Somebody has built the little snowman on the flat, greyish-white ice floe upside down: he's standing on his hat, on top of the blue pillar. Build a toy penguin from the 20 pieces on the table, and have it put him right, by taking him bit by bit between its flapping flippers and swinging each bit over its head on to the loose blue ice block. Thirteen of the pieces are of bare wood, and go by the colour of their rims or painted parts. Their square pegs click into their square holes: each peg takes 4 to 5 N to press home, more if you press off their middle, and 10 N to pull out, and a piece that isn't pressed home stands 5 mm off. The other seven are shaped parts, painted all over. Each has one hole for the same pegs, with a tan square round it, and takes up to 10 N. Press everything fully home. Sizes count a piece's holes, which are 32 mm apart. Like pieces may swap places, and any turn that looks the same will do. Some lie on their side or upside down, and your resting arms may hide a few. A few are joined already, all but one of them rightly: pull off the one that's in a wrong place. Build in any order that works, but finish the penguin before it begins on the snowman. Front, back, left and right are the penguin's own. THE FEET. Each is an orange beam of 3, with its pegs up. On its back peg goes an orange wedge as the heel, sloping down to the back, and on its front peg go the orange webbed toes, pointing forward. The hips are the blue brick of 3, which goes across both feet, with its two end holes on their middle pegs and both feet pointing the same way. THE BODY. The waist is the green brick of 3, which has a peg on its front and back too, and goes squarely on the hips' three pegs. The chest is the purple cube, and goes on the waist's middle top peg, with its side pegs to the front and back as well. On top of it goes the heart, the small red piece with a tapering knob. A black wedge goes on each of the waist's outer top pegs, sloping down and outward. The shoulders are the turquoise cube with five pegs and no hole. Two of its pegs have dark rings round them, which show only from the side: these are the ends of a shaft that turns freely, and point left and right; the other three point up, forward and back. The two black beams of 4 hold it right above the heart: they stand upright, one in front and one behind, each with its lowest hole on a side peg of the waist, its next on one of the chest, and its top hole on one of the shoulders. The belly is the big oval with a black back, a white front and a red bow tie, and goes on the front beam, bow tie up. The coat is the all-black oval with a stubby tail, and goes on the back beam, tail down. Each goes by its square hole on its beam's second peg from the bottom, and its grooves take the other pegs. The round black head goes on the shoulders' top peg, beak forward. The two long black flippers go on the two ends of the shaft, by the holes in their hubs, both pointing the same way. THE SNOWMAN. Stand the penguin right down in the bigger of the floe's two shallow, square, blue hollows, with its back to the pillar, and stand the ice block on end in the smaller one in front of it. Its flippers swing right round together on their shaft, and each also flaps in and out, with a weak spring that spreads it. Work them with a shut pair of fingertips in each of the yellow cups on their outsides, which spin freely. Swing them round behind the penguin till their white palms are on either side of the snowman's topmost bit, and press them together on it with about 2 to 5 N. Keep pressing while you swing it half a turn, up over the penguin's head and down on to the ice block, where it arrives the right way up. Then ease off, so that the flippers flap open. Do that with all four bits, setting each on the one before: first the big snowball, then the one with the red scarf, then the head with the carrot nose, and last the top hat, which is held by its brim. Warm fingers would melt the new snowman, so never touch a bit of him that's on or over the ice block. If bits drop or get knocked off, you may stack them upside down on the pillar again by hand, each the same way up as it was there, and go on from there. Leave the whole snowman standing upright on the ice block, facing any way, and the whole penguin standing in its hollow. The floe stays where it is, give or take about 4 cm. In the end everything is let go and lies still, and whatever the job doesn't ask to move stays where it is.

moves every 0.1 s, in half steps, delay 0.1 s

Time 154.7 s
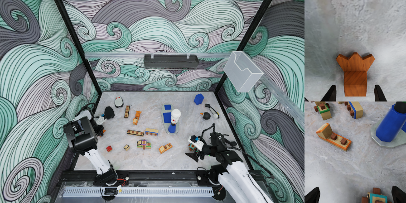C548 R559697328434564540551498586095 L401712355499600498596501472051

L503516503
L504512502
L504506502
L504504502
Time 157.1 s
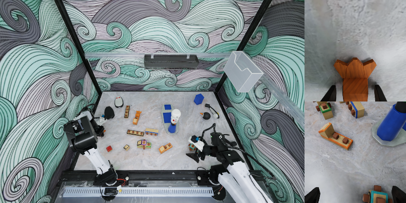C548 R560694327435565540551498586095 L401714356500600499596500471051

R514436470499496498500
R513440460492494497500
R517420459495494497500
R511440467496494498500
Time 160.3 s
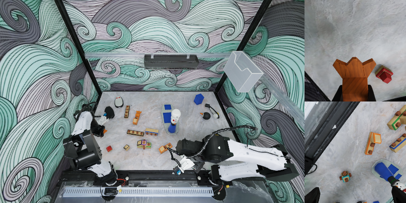C548 R541667305483595526435469569095 L413694344500600499594500465030

R488488513529478488500 L589480468500510500490
R488488513529478488500 L588482474501510502490
R492486515523484490500 L561490479
R492486515525484492500 L560490480501504502490
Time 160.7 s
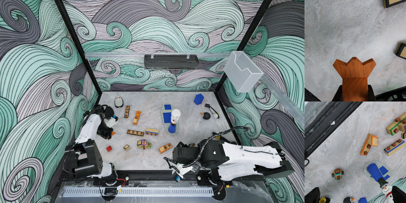C548 R539667304485593533426467558095 L426691341500600499590500456030

R489486515526482491500 L565488481503504500490
R488488510528478486500 L582486479503510500490
R491488513525486489500 L560488480
R489490515524486488500 L558490481503502500490
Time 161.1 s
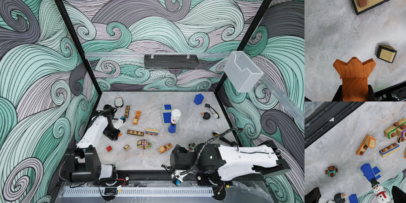C548 R536668303486591539418467546095 L439690338500600499585500447029

R487494516524486488500 L564490482500504500490
R485500513525482486500 L582488482501508502490
R489496515521486490500 L558488487
R486514517517488486500 L556486491506500500490
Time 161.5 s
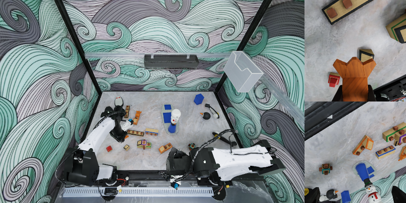C548 R533669303487589544412469537095 L450689335499600497580499440029

R486532520514490480500 L563482496506502500490
R480552520515490474500 L584480496507510499490
R489542520511492480500 L559482501507504499490
R487546522510494481500 L559484501504502499490
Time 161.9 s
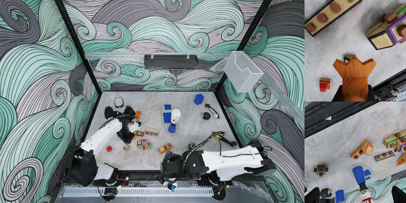C548 R529676303492589546408476531095 L461688333499600497575499434029

R483552523509494479500 L565484502504502499490
R478572524508494472500 L585482500504508499490
R487556522506496476500 L562484502506504498490
R490546519506496479500 L562484502506502498490
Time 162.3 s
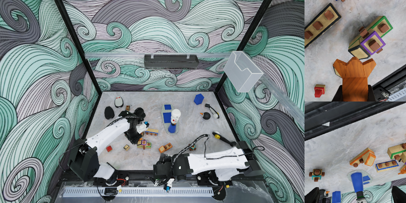C548 R524686304500589546405485528095 L472687332499600497571499429029

R492538518504496483500 L569484501506504498490
R492548518503496479500 L588482501506508498490
R496536517503498482500 L565486502506504498490
R499524514503498485500 L562486502504504499490
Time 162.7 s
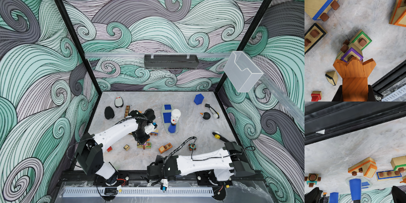C548 R521694305506588546404493526095 L484686331499600497566499425029

R500512513504498489500 L569484501504506499490
R500510513504498489500 L586482502506510498490
R502506514504500489500 L564486500506506498490
R505500515503500492500 L560486499504504499490
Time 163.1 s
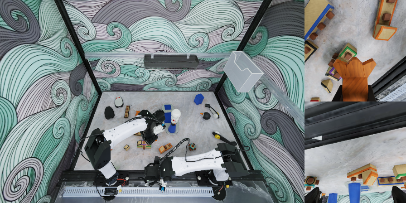C548 R520698305509588546403496525095 L495685331499600498561499420029

R506494513503500495500 L568484496504506499490
R508490512503500495500 L585484498504510499490
R509490511505500493500 L563488496504508499490
R510490512505500493500 L558500503504504499490
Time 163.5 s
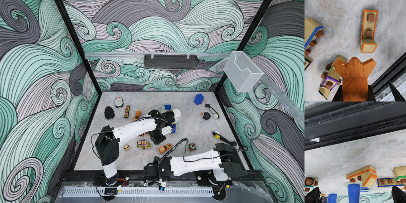C548 R520699305509588546403497525095 L507684330499600498555499417029

R510490512505500493500 L560510509503502500490
R510490512505500493500 L576518514504504499490
R510490512505500493500 L577532518
R510490512505500493500 L567536519
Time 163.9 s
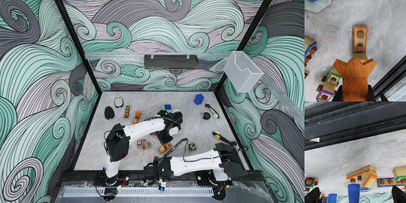C548 R520699305509588546403497525095 L516687331498600497552499415029

R510490512505500493500 L559532526506500495490
R509492511505500493500 L549522523508498493490
R509494508503500495500 L543518519508498493490
R507498505 L534518515508498493490
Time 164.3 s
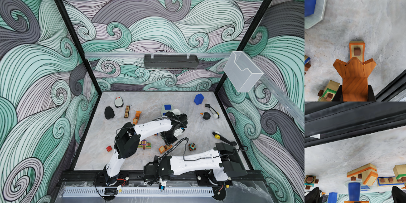C548 R520698306510588547403498526095 L523694333496600496552499414029

R504500505 L530518514508498493490
R503500503 L527518513508498493490
R503500503 L525516510508498493490
R503500503 L519518507506498495490
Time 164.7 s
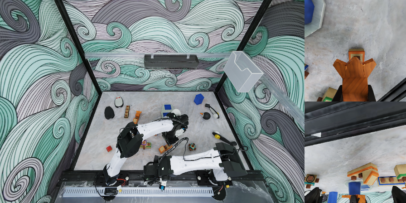C548 R520698306511588547403498526095 L526697335497600497552499414029

R503500503 L515520505505500496490
R503500503 L511524504
L510522502
L510516502
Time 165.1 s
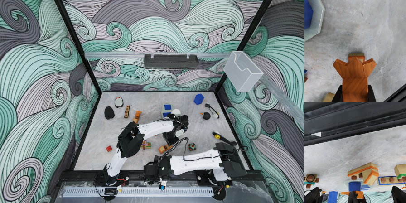C548 R521697306511588547403499525095 L527699335498600497552499414029

L510510502
L510506502
L510506502
L507506502
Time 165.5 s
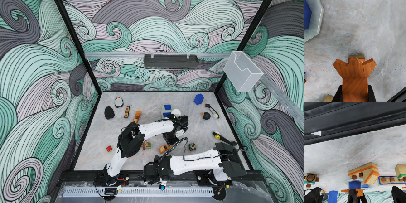C548 R521697306512587547403499525095 L527700335499600498552499414029

L507506502
L507506502
L508506501
L507506502
L506506500
L506504500
L504504499
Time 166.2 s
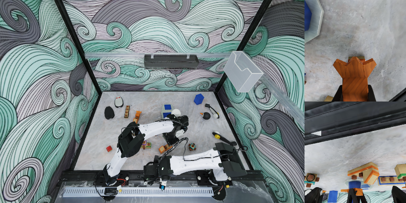C548 R521697306512587548403499525095 L527701336499600498552499414029

L506504500
L506504500
L506504500
L506504500
L506502500
L503502500
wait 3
L503506500
L504510499503498500490
L506514498
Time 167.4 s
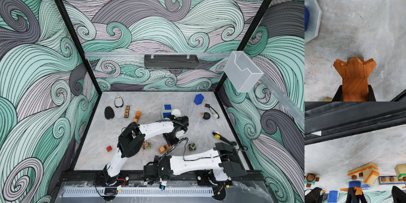C548 R521697306512587548403499525095 L528701335499600498551499414029

L507516499
L504518502
L503518503
L503516503
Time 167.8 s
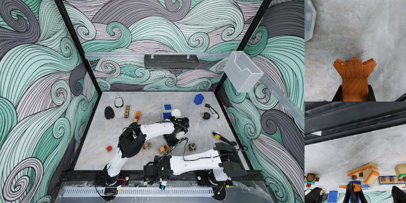C548 R521697306512587548403499525095 L528704334499600498551499414029

L503514503
L503510503
L503506503
L503504503
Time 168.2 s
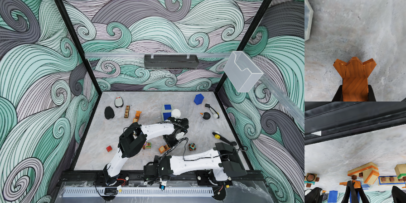C548 R521697306512587548403499525095 L528705334499600498552499414029

L503502503
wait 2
L500502503503498503490
L500504506
L498504507
L498500510
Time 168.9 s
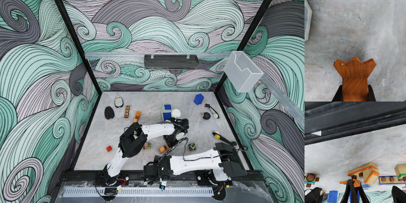C548 R521697306512587548403499525095 L528707334499600498552499415029

L498498510
L499498508
L500498506
L500498506
L500498506
L500498506
L500498506
L500498506
L501496504
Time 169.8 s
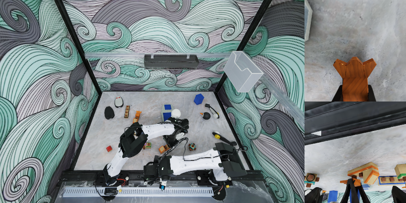C548 R521697306512587548403499525095 L528707335498600499552500415029

L500498503
L501498502
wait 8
L501502502
L503508503
L501512502
L501516502
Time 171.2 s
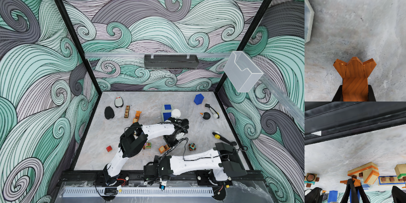C548 R521697306512587548403499525095 L528707335499600500552500415029

L497514500
L495514497
L495512497
L493512498
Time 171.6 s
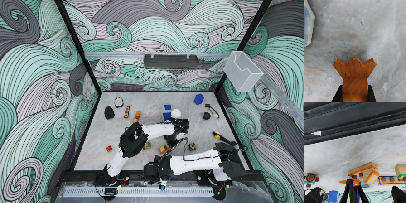C548 R521697306512587548403499525095 L529707336500600500552500415029

L493512495
L493512495
L492512497
L493512498
L493512498
L493512495
L493512495
L495512497
L493512498
L486510493495500504490
L480508489495500504490
L484508487495500504490
L487508485497500505490
L491508489495500507490
L492508494495500507490
L489508499495498507490
L487508503495500507490
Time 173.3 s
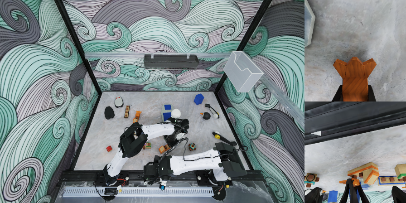C548 R521697306512587548403499525095 L529707336500600500552500415029

L483508499495500504490
L477508498495500504490
L478508493495500504490
L477508486497500505490
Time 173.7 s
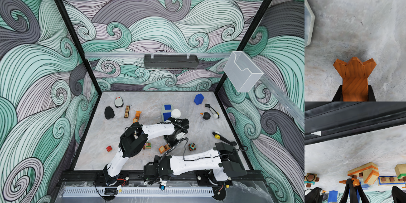C548 R521697306512587548403499525095 L529707336500600500552500415029

L483508483497500505490
L487508482495500507490
L492508488495500507490
L496508495495500507490
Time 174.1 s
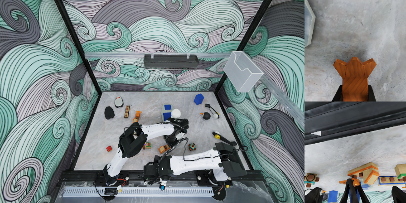C548 R521697306512587548403499525095 L529707336501600500552500415029

L491508502495500507490
L488508508495500507490
L483508504497500505490
L479508500497500505490
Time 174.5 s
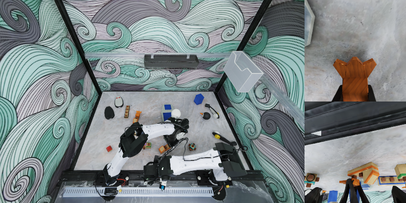C548 R521697306512587548403499525095 L529707336500600499552500415029

L476508500
L482510497
L488514495
L489514494497500505490
L489514494497500505490
L489514494497500505490
L489514494497500505490
L489514494497500505490
L489514494497500505490
L489514494497500505490
L489514494497500505490
L489514494
L489514494
L490514495
L489514494
L489514494
L490514495
L490508495
L493502495
L495492497500500503490
L497482500
L500476500500500500490
L501472502
L505470503
L510470505
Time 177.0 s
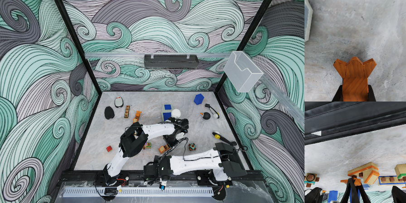C548 R521697306512587548403499525095 L528707335498600498552500415029

L510474505
L510474505
L511474506503500495490
L511474506503500495490
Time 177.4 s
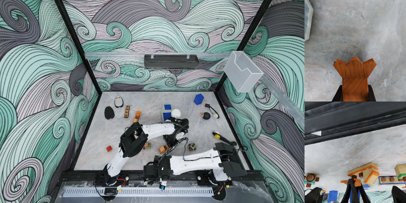C548 R521697306512587548403499525095 L528707335497600498552500415029

L511474506503500495490
L512474508503500495490
L512474508503500495490
L514476507503500495490
L511476506503500495490
L511478506503500495490
L511478506503500495490
L510478505
L511478506503500495490
L511478506503500495490
L511478506503500495490
L510478505503500495490
L511478506503500495490
L510478505
L510478505
L510480505
L508480503
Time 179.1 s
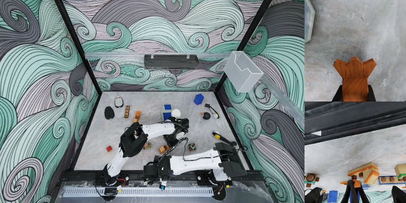C548 R521697306512587548403499525095 L528706335498600498552500415029

L508480503
L507480505
L507480505
L507480505
L508482503
L508480503
L507482505
L505484503
L505486503
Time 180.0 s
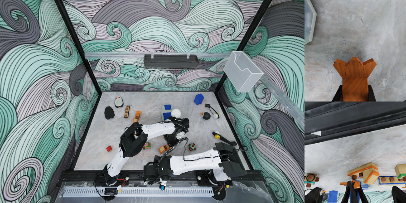C548 R521697306512587548403499525095 L529705335498600499552500415029

L505486503
L505486503
L505486503
L505486503
L504486502
L503488500
L503490500
L501490502
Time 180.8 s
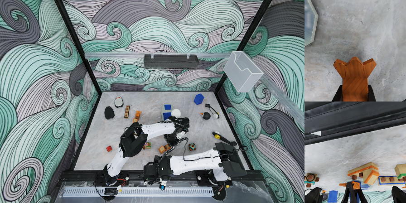C548 R521697306512587548403499525095 L529705336499600499552500415029

L500492500
L499496498
L495496497
L493498495
L495498497
L496496498
L500492500
L500492500
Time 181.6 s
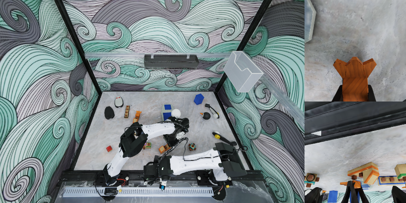C548 R521697306512587548403499525095 L528706335498600498552500415029

L500492500
L500492500
L500492500
L500492500
L500492500
L501490502
L504490502
L501490502
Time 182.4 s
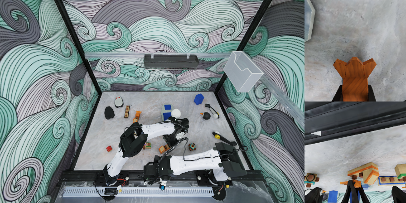C548 R521697306512587548403499525095 L528706335498600498552500415029

L501490502
L503494503
L503500503
L503504503
L501508502
L501508502
L501508502
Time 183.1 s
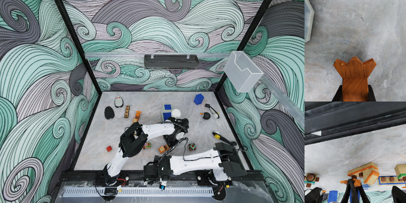C548 R521697306512587548403499525095 L528707335498600499552500415029

L503506503
hold
hold
hold
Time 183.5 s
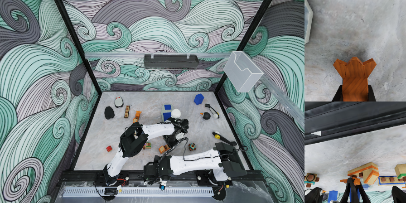C548 R521697306512587548403499525095 L528708335499600499552500415029

hold
hold
hold
L500496500
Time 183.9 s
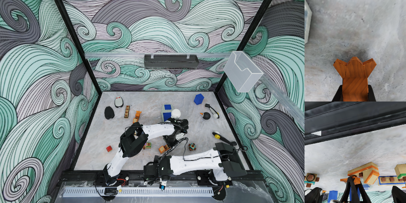C548 R521697306512587548403499525095 L528708335499600499552500415029

L500496500
L500494500
L500494500
L500494500
L500500500
L500506500
L499512498498500501490
L496520498
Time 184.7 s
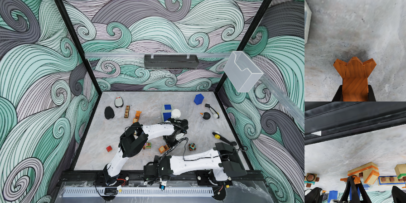C548 R521697306512587548403499525095 L528709335499600499552500415029

L492530497495500507490
L488538492495500510490
L484546490493500514490
L478556487490500516490
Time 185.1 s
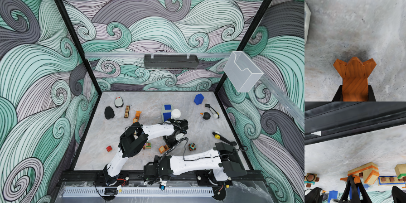C548 R521697306512587548403499525095 L528709335500600500552500415029

L474560485489500518490
L473566484489500520490
L473562484489500518490
L473562484487500516490
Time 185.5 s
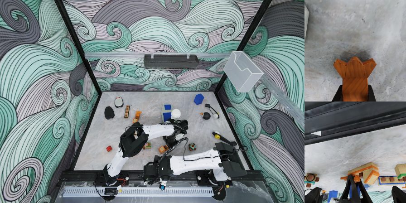C548 R521697306512587548403499525095 L528710335500600499552500415029

L473562484490500516490
L471562485493500517490
L471562485493500519490
L471562485491500523490
L471562485490500525490
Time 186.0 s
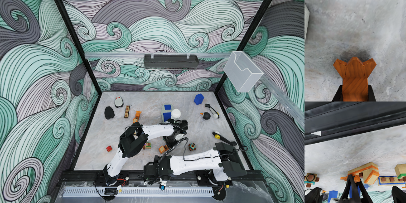C548 R521697306512587548403499525095 L528710335500600500552500415029

L471562485487500525490
L471562485486500523490
L471562482484500519490
L473562484487500519490
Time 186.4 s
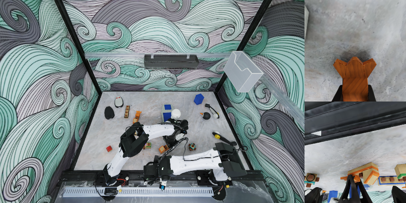C548 R521697306512587548403499525095 L528710335499600499552500415029

L471562485490500519490
L474556485492500518490
L478550487492500515490
L484536490494500511490
L489524494495500507490
L495510497498500504490
L500498500500500500490
L500492500
L500486500
L500488500
L500492500
L500492500
L500492500
L500492500
L500492500
L500492500
L500492500
L501494502
L501496502
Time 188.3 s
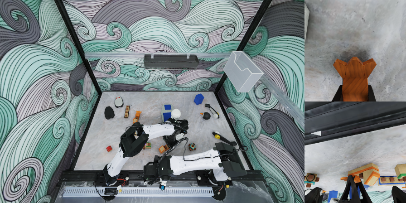C548 R521697306512587548403499525095 L528709335499600499552500415029

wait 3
R511494498 L501504502
R520490496 L501512502
R547478491500502500500 L500510500
R572464485 L500508500
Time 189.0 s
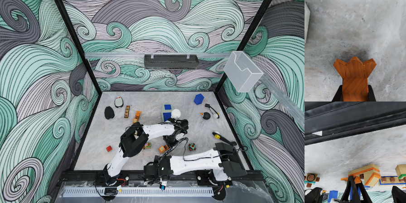C548 R522698306512587548403500526095 L528709335499600499552500415029

R566462488 L500508500
R569460485500506503500 L500508500502500499517
R576464487498510504500 L500508500502500499517
R589464487497514503500 L500508500502500499515
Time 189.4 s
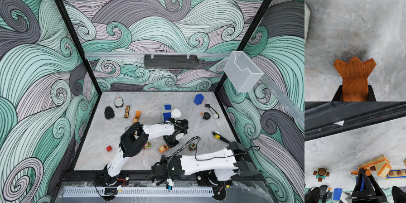C548 R531692305511587548404497527095 L528709335499600499552500415037

R593458494497522508500 L500500500
R592458500498530513500 L500490500
R581470502498528510500 L500486500
R572476509496536511500 L499468498
